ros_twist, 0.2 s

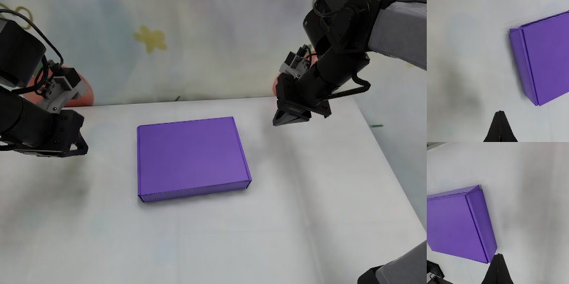R 339 -209 119, 5 34 -94, -10 -93 -34, 0. L 287 170 124, 17 -30 -94, -23 -94 26, 0. Camera 33 -24 541, 52 -9 -85, -8 -99 6

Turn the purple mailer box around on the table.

right_twist: {linear: {x: 0.006, y: 0.031, z: -0.055}, angular: {x: 0.13, y: 0.19, z: -0.04}}
right_gripper: {position: 0.000}
left_twist: {linear: {x: 0.000, y: -0.044, z: -0.062}, angular: {x: -0.12, y: 0.10, z: -0.07}}
left_gripper: {position: 0.000}
